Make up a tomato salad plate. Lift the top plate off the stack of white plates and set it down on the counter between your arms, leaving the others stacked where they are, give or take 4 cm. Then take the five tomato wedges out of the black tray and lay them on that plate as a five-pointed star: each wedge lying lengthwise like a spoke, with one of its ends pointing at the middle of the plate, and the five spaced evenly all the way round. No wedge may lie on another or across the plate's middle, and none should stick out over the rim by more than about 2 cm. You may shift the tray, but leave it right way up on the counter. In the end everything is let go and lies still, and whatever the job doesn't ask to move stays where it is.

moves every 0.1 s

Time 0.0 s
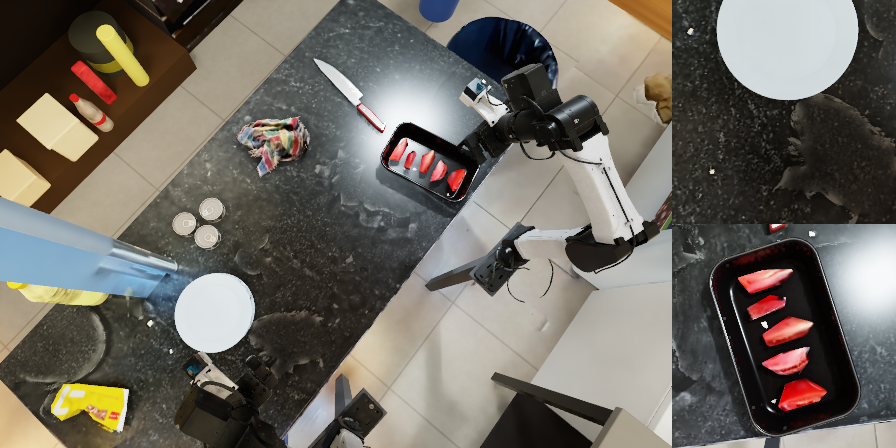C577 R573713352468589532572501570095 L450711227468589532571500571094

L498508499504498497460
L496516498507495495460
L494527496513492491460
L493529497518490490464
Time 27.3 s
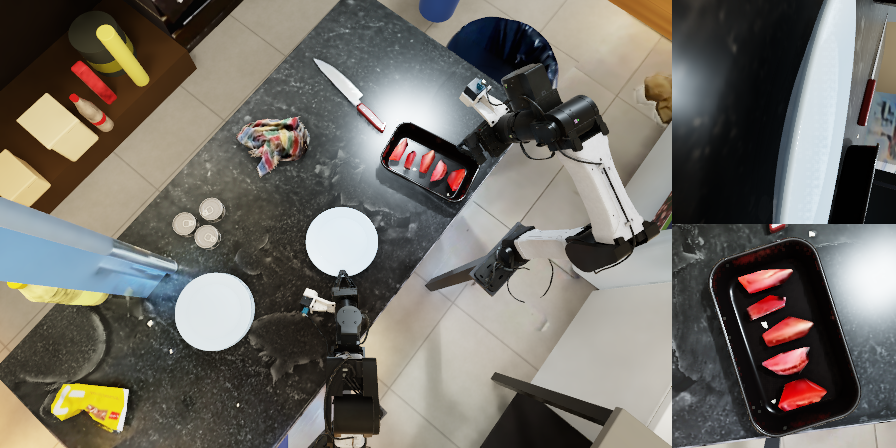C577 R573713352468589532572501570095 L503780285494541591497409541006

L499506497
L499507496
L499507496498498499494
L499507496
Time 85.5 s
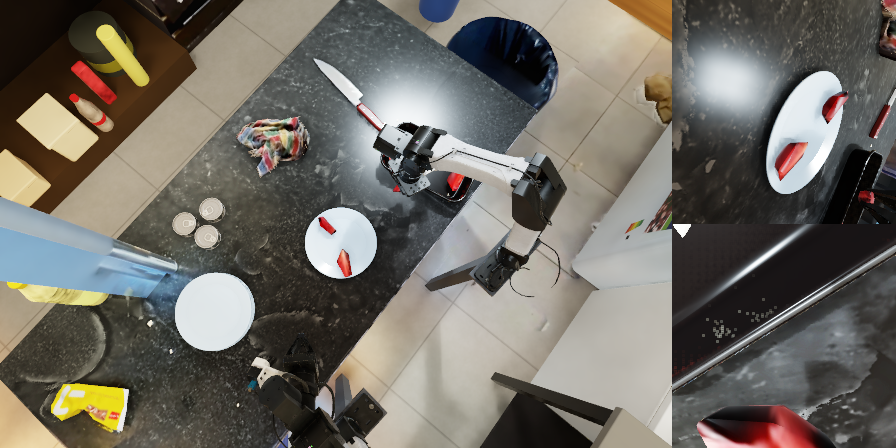C577 R542768339499600496550497413028 L479747244495564577492423564019

R473501483503483498500
R473501483503483497500
R472501484504483497500
R470502481503484498500
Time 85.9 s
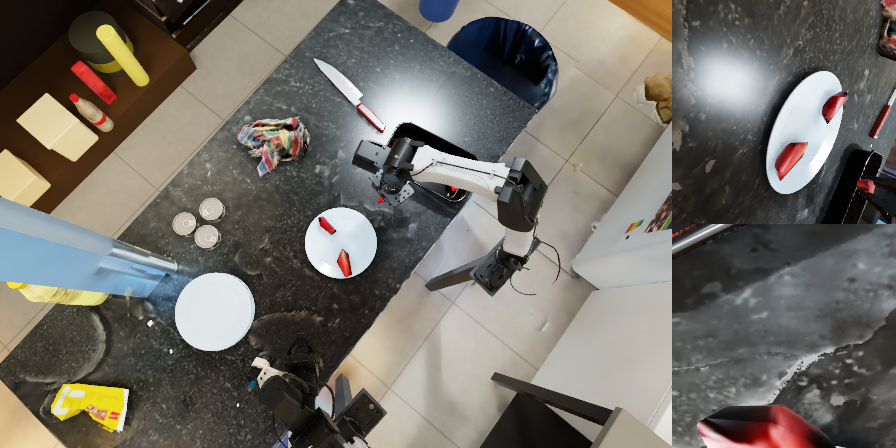C577 R531768332500600497563498423028 L479747244495564577492423564019

R470502481503485498500
R468502481503486498500
R466502479503488498500
R467503478503490497500
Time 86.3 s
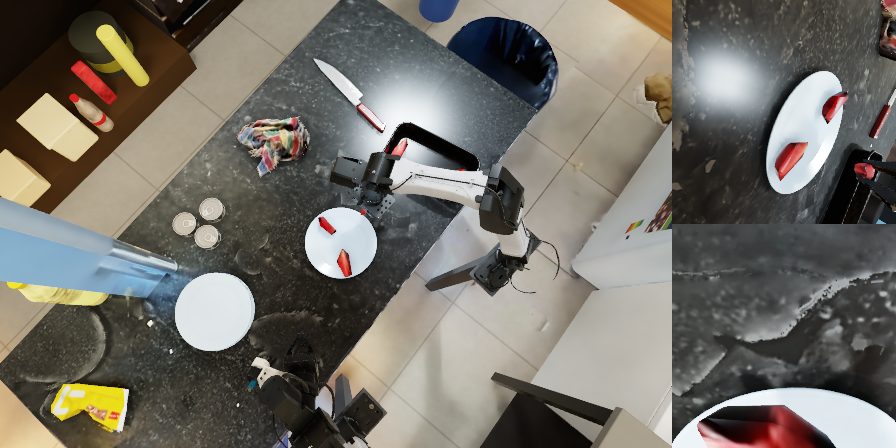C577 R518768325500600498573499432028 L479747244495564577492423564019

R468503479502492497500
R474512482502494497500
R481518486502496497500
R487521489502497497500
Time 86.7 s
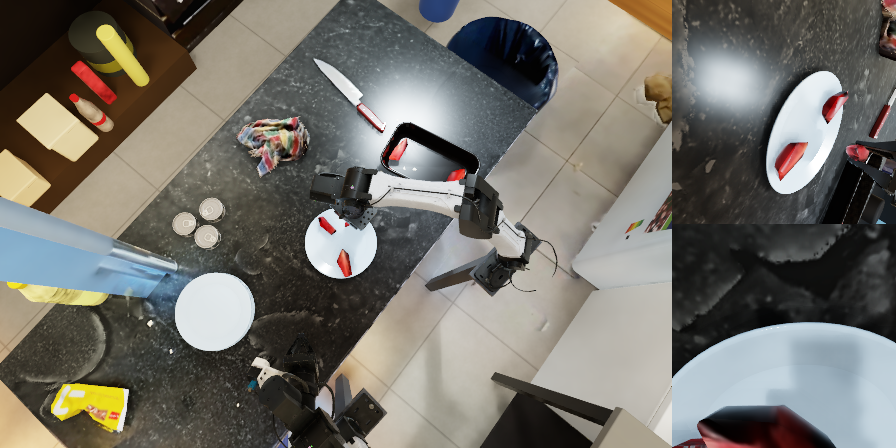C577 R509772318502600498578497438028 L479747244495564577492423564019

R489518493503498498500
R492515497503499499500
R494514501503499500500
R495513503503500501500
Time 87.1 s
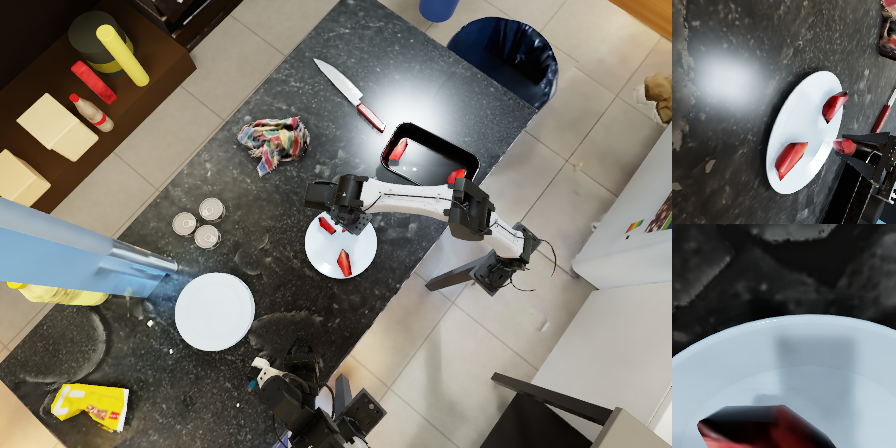C577 R507776316504600498579496439028 L479747244495564577492423564019

R496514504503500501500
R499512503503500501500
R501514503
R501515503
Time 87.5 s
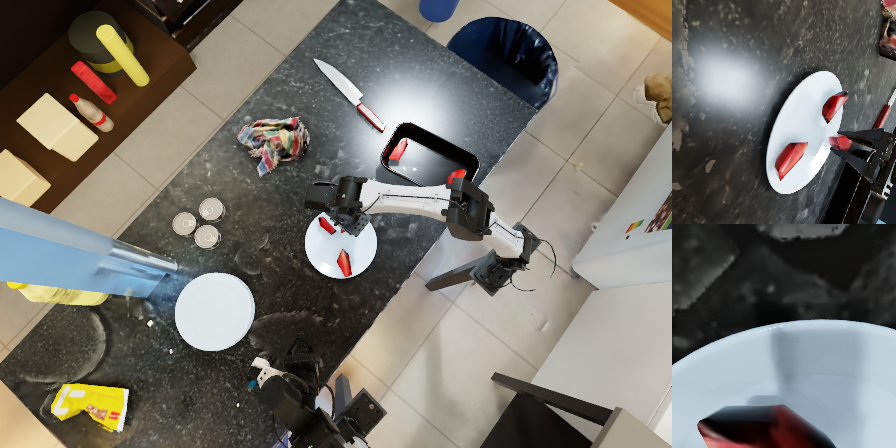C577 R506779316503600498579497438028 L479747244495564577492423564019

R500514503
R500514503
R501512503
R501510503
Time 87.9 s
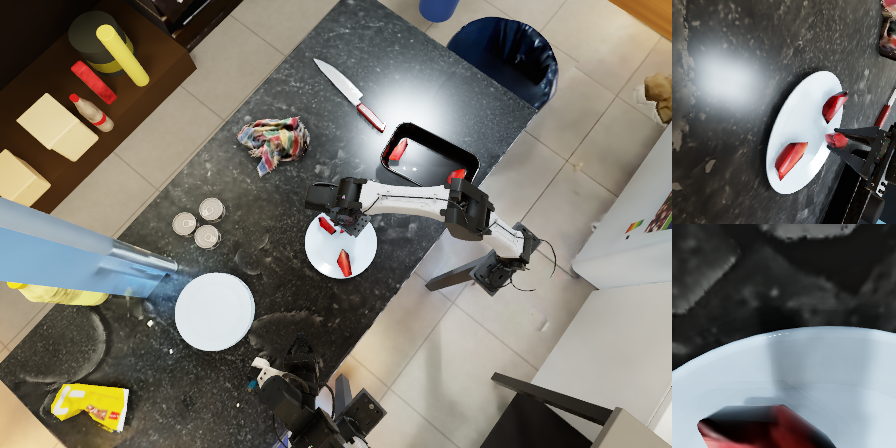C577 R506780316502600498579498438028 L479747244495564577492423564019

R501508503
R502508502503499498500
R503508502502499498500
R503508502502499498500
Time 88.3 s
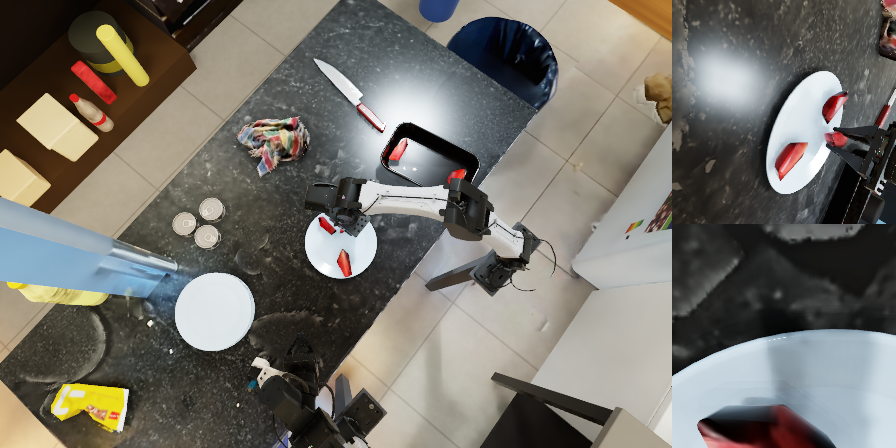C577 R506781317502600499579498438028 L479747244495564577492423564019

R502506502
R501504501
R500502501
hold
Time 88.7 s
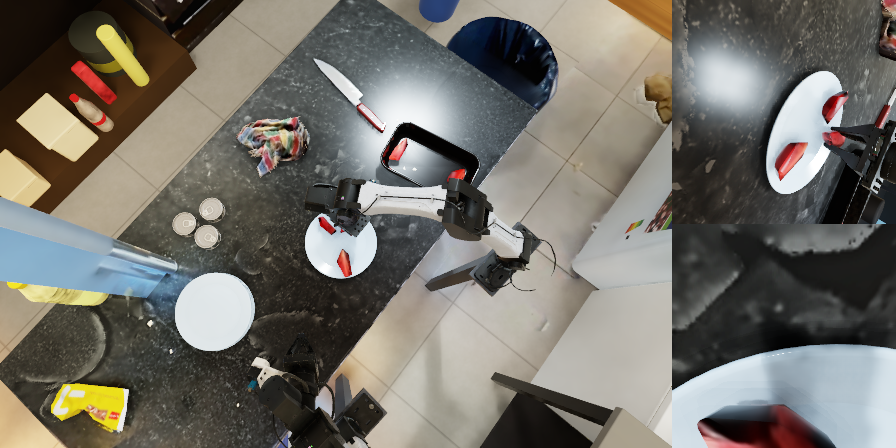C577 R506782317503600500579498438028 L479747244495564577492423564019

hold
hold
R500500499500500500515
R500500499500500500515
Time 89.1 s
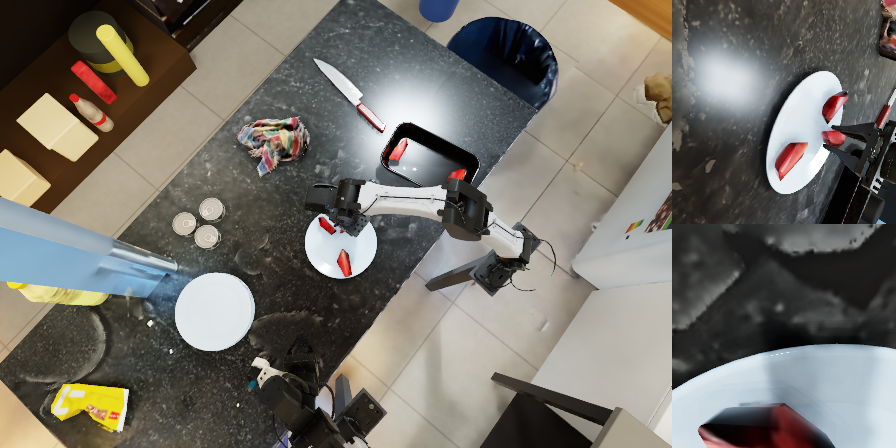C577 R506782317503600500579498438037 L479747244495564577492423564019

R500500499500500500510
hold
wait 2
R500490500
R500480500
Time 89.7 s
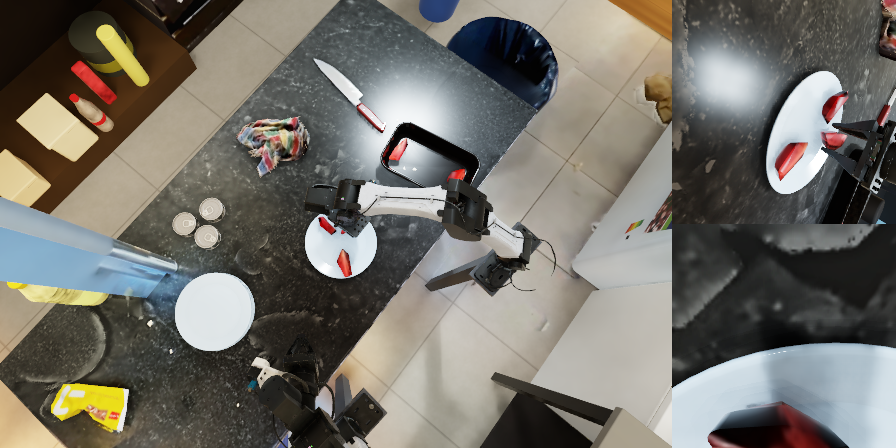C577 R507782317503600500579497439042 L479747244495564577492423564019

R507461503
R512444506
R526450511500499501500
R537457516501498502500
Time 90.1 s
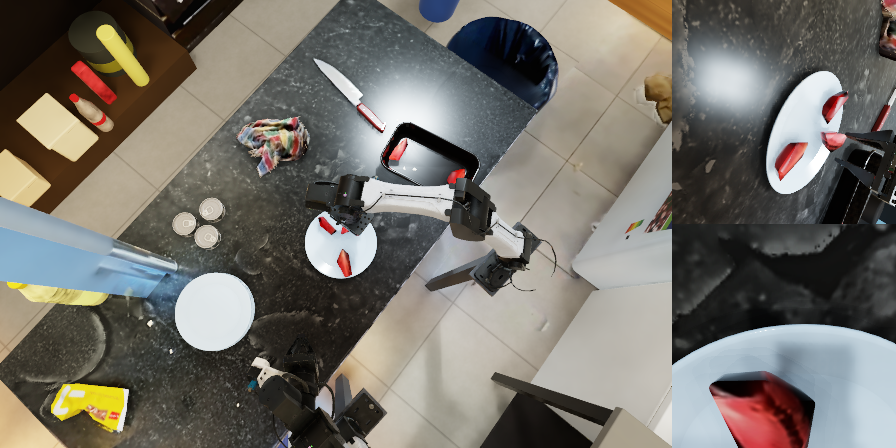C577 R510774317505600500580496440042 L479747244495564577492423564019

R545468520501498502500
R533478518501498502500
R528485518501497504500
R527488518501496505500
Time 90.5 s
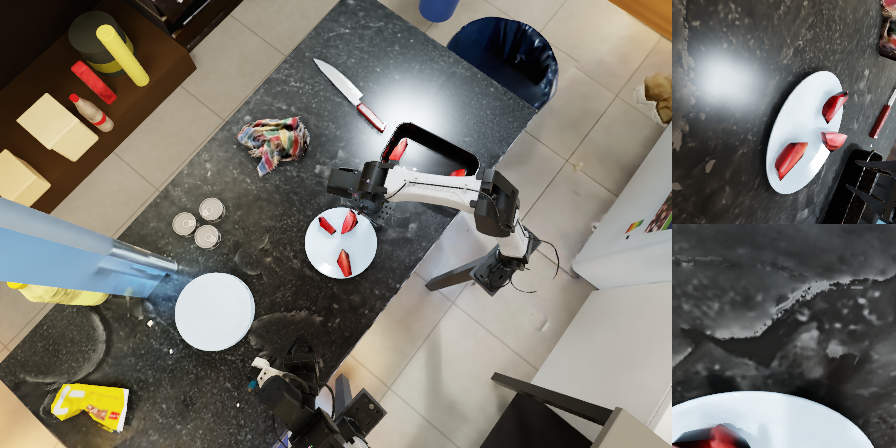C577 R523771322508600499580493441042 L479747244495564577492423564019

R535487520501496505500
R523483519502498507500
R523484520502497507500
R525486519502497506500
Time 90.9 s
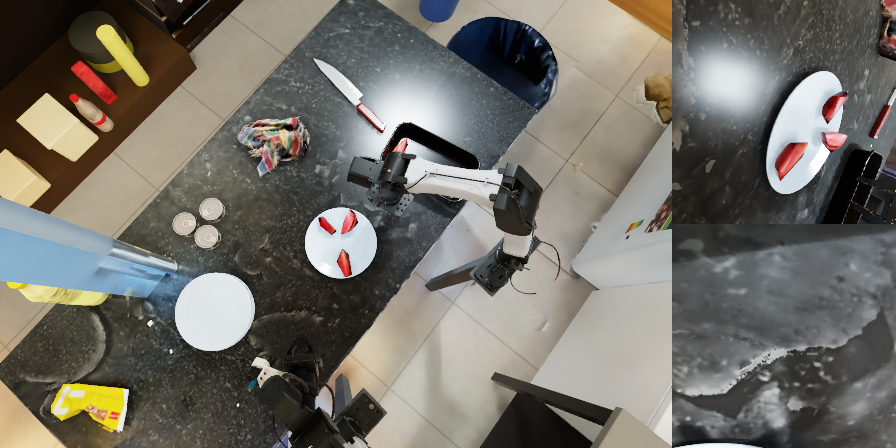C577 R534770327507600499581493442042 L479747244495564577492423564019

R534489520501496505500
R525487518502497505500
R525487518502497506500
R526488518502496506500
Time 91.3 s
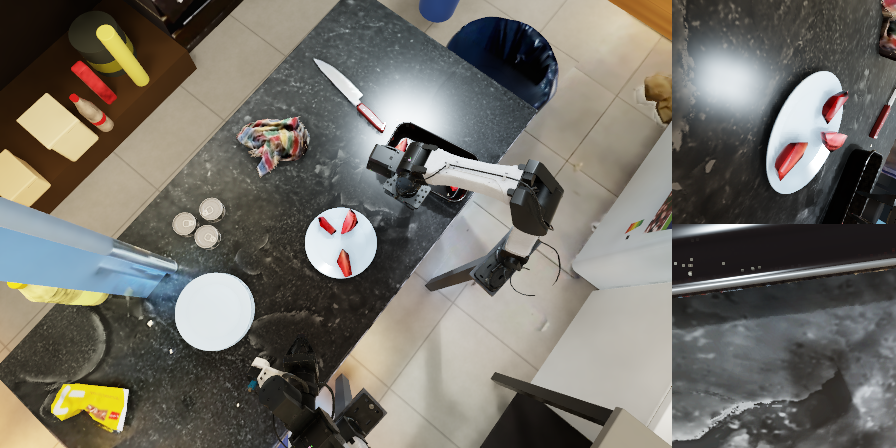C577 R545770332507600498582493443042 L479747244495564577492423564019

R535490519502496505500
R526488518502497505500
R525488518502496505500
R527490518502495505500
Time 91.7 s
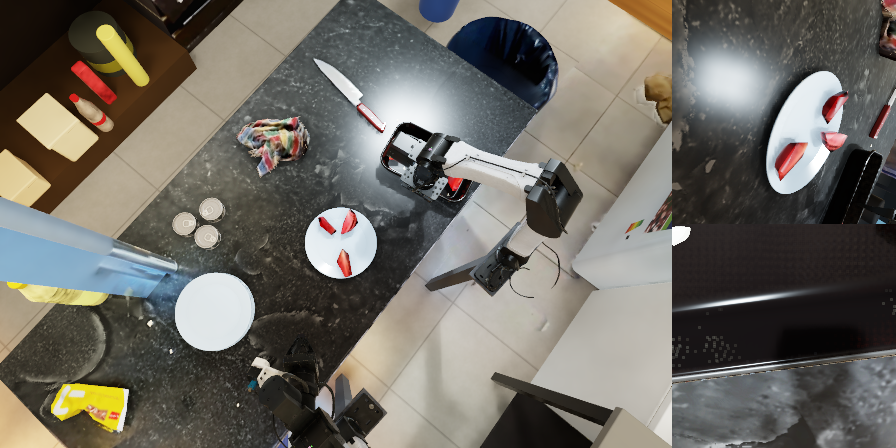C577 R555770337506600498583494444042 L479747244495564577492423564019

R536492518502495504500
R528490516502496504500
R526490516503495505500
R526491516503495504500
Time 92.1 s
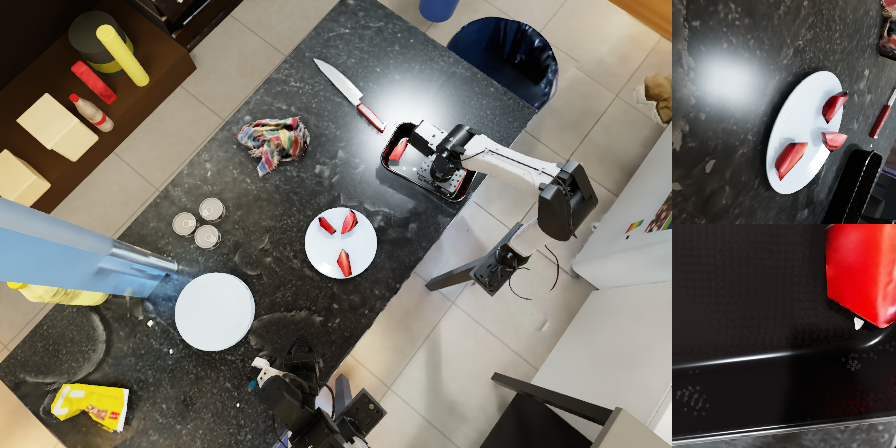C577 R566770341505600498584494446042 L479747244495564577492423564019

R529492515503495504500
R526491516503496504500
R516491512503496504500
R512491510503496503500
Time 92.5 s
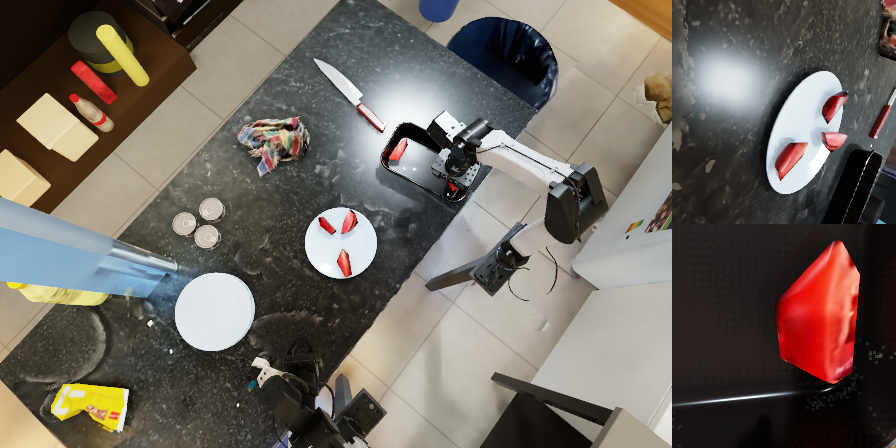C577 R574769345505600497585495448042 L479747244495564577492423564019

R511492509503497503500
R511492509503498503500
R511492508503498503500
R509491508504498503500
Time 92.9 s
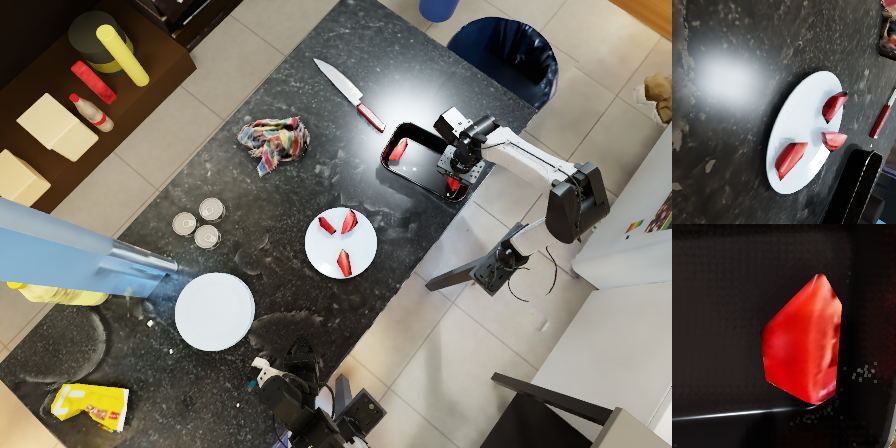C577 R578770347505600497586494449042 L479747244495564577492423564019

R508491507504498503500
R508491507504499503500
R508491508504499503500
R506492507503499503500
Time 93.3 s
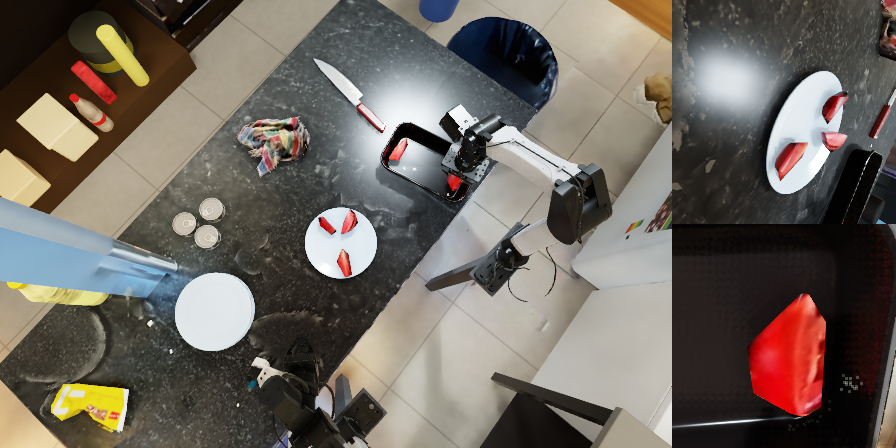C577 R580770348504600497587495450042 L479747244495564577492423564019

R503492506504499503500
R500492504504500503500
R499492504504500503500
R499491504504500503500
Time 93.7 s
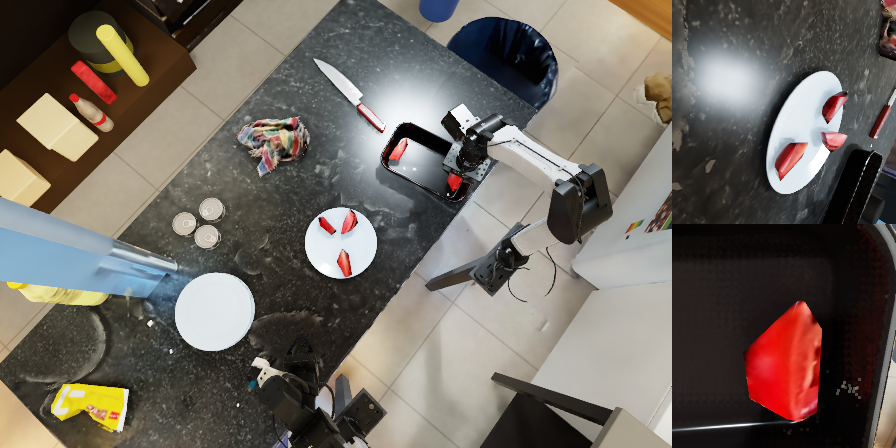C577 R581770348504600497587495451042 L479747244495564577492423564019

R499491504504500503500
R499492503503500503500
R500496503
hold
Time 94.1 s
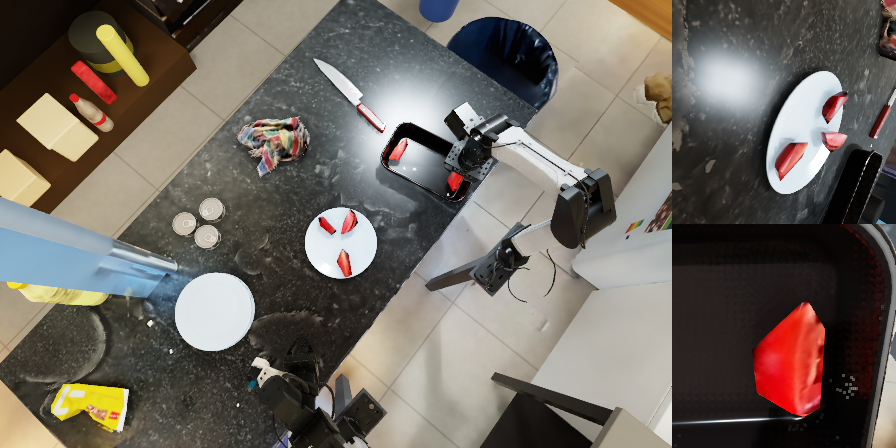C577 R581767349502600500587498451042 L479747244495564577492423564019

hold
hold
hold
R501510503499500501510
R503520506499499501510
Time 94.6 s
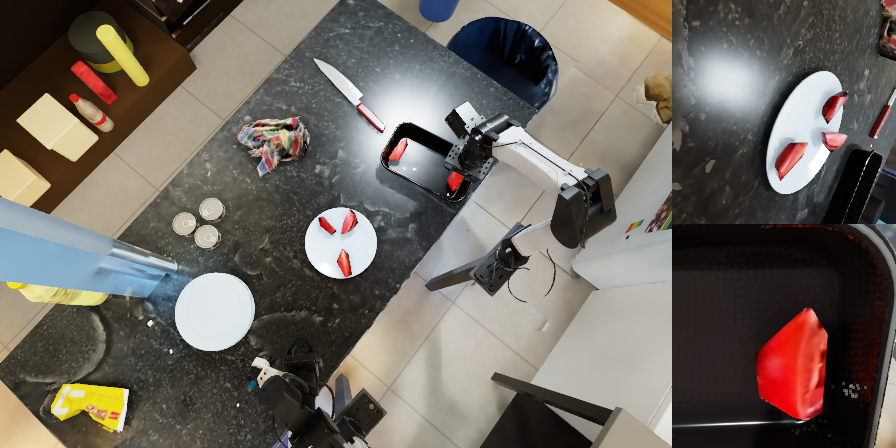C577 R581768350502600501587499451049 L479747244495564577492423564019

R503528506499499501505
R501531504
R498524503
R497520503
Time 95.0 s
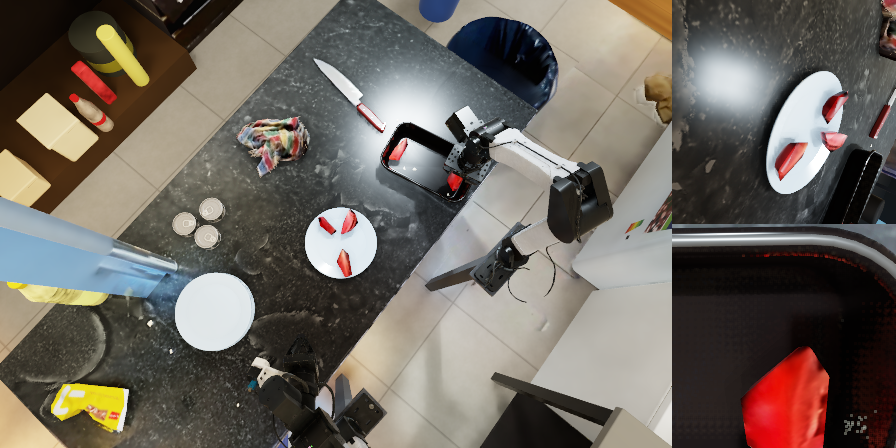C577 R583775350502600500587499451052 L479747244495564577492423564019

R497518503
R498519501
R499516500
R499514499
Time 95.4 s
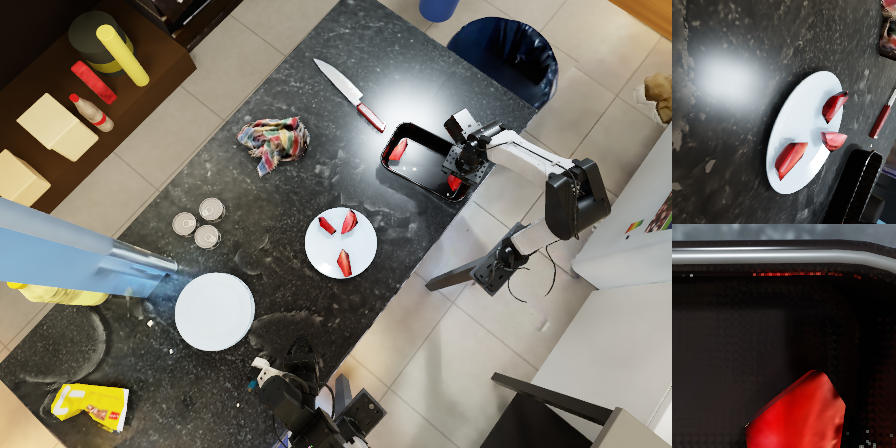C577 R582779351501600501588500452052 L479747244495564577492423564019

R499513499
R499515498
R500516498
R500516498
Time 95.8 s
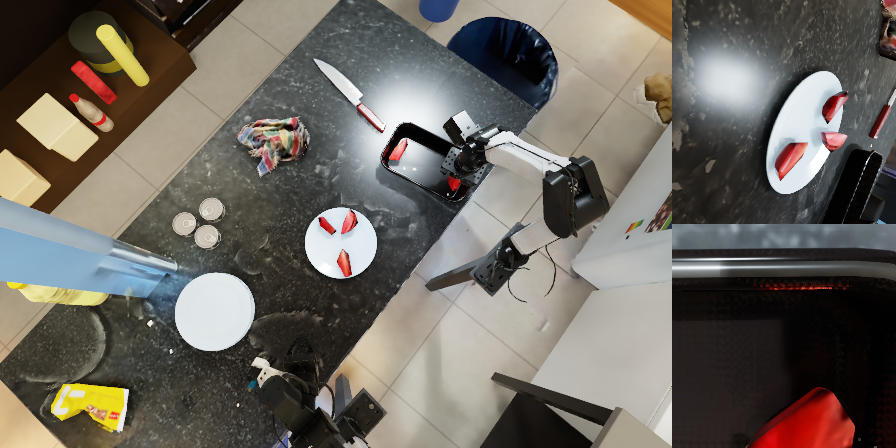C577 R582782351501600502588500452052 L479747244495564577492423564019

R500513498
R499509498
R499507498
R500506497
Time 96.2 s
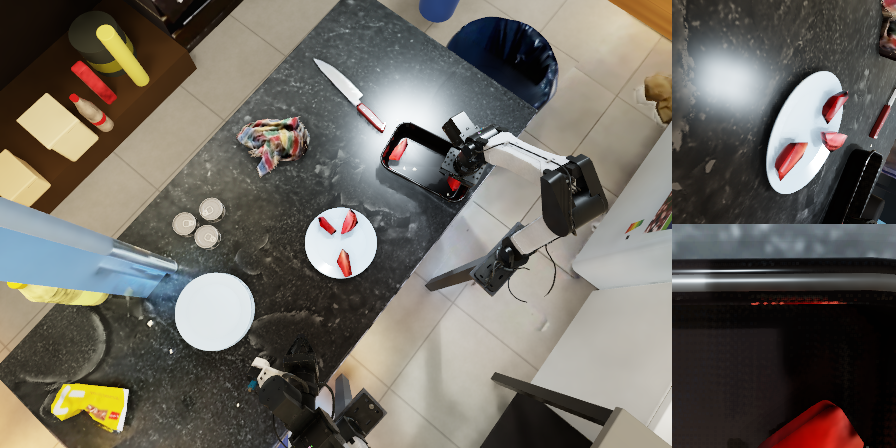C577 R582783352500600502588501452052 L479747244495564577492423564019

R500506496497500499500
R500506496497500499500
R500505496
R500503497
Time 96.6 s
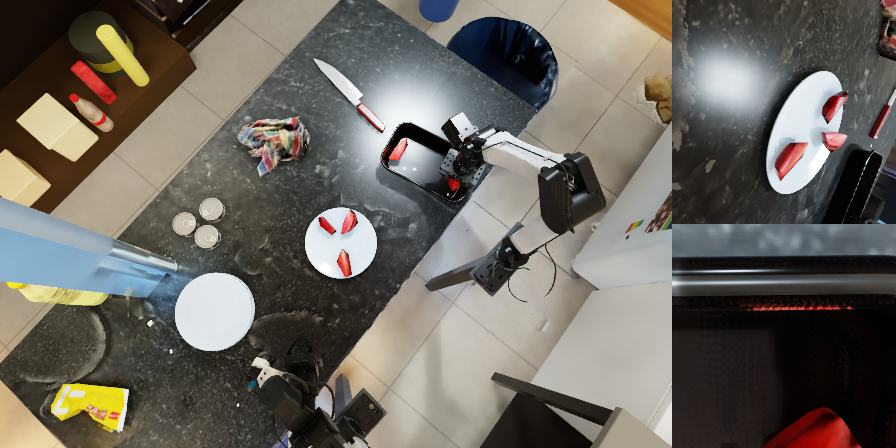C577 R582784351501600500588499452052 L479747244495564577492423564019

hold
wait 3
R501500500500500500495
R500500500500500500495
R500500500500500500493
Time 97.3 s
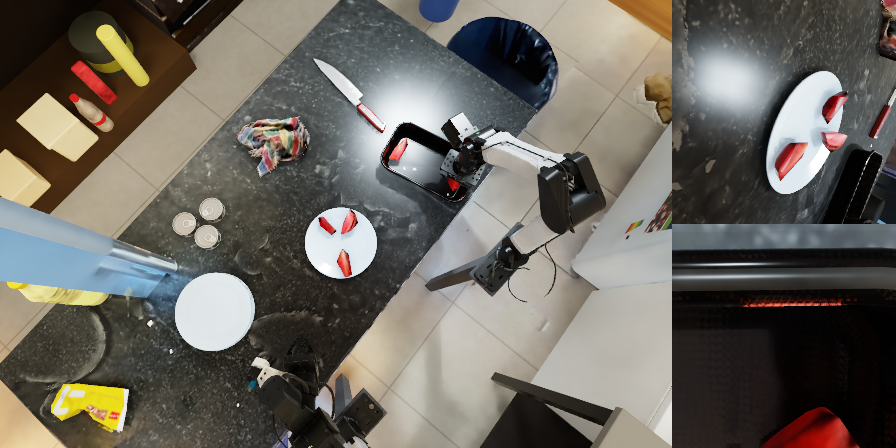C577 R582784351501600500588499452046 L479747244495564577492423564019

R500500500500500500493
R500500500500500500493
R500500500500500500493
R500500500500500500493
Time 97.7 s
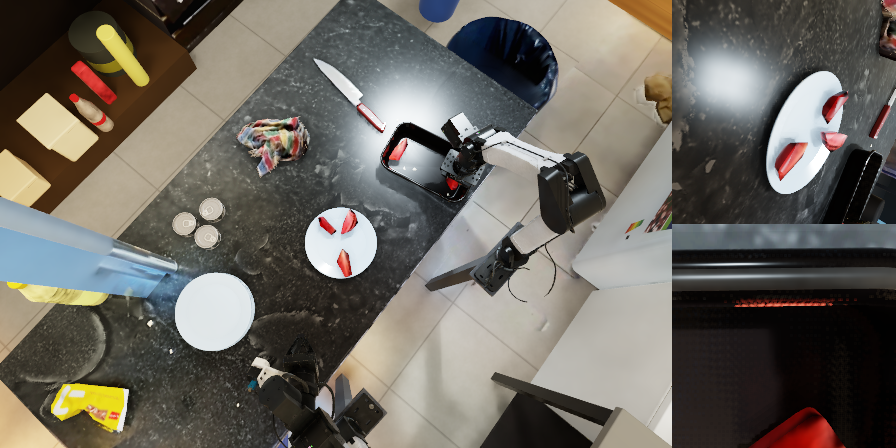C577 R582784351501600500588499452036 L479747244495564577492423564019

R500500500500500500493
R500500500500500500493
R500500500500500500493
R500500500500500500493
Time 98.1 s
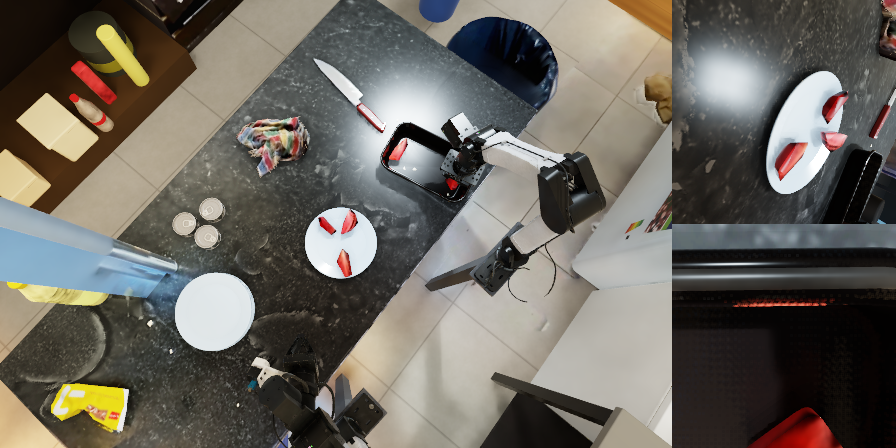C577 R582784351501600500588499452029 L479747244495564577492423564019

R500500500500500500493
R500500500500500500495
R500500500500500500495
R500500500500500500506
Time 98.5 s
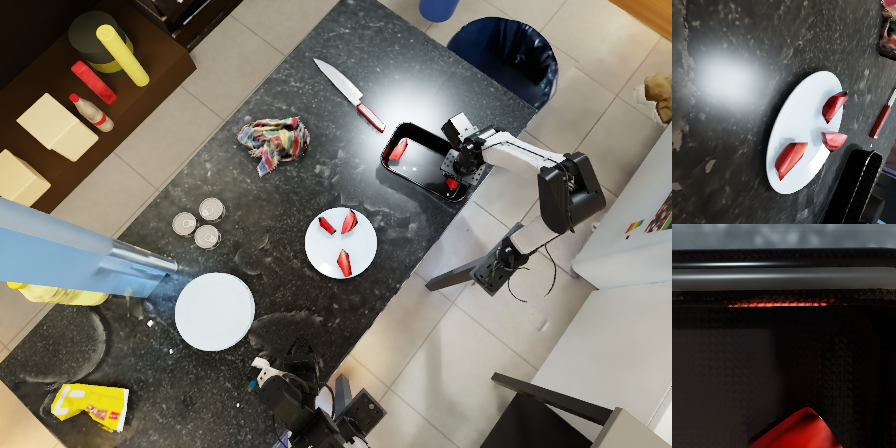C577 R582784351501600500588499452028 L479747244495564577492423564019

hold
R500490500
R500480500
R497460498500497500500
R493441498501494501500
R484444492502487501500
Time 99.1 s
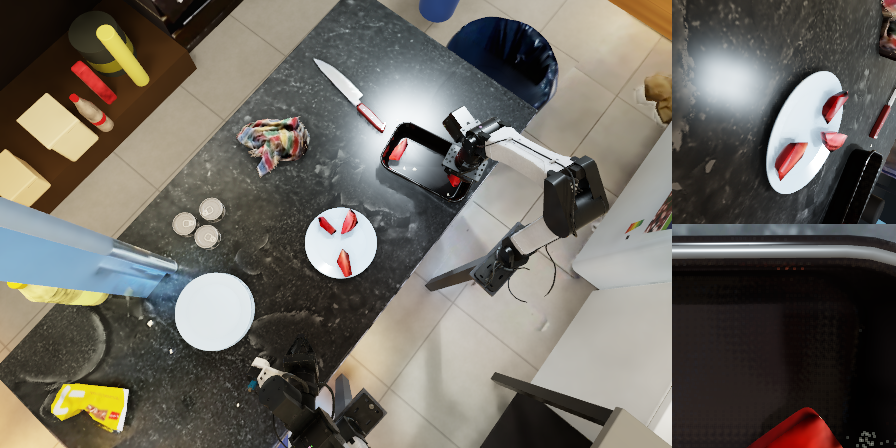C577 R581775351501600500588499453028 L479747244495564577492423564019

R478457482501480501500
R476479472498475499500
R476488472498474498500
R474490477500474500500
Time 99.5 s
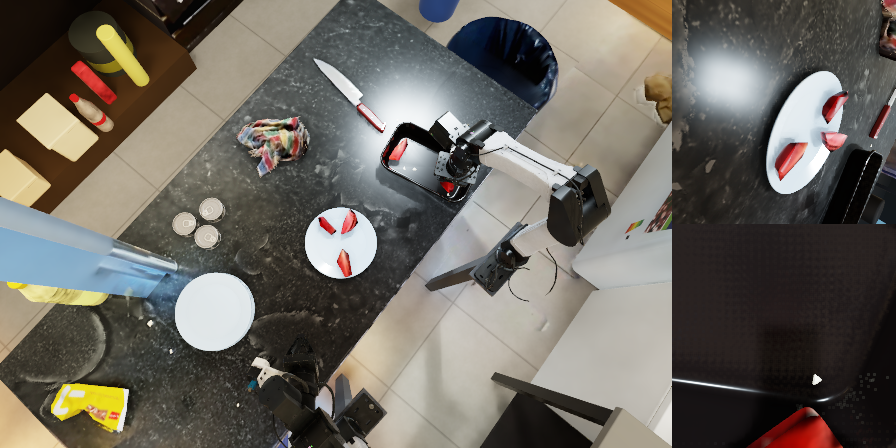C577 R573770343502600498597497476028 L479747244495564577492423564019

R471490481501474501500
R471491483502474502500
R469491483502474502500
R469493483501473501500
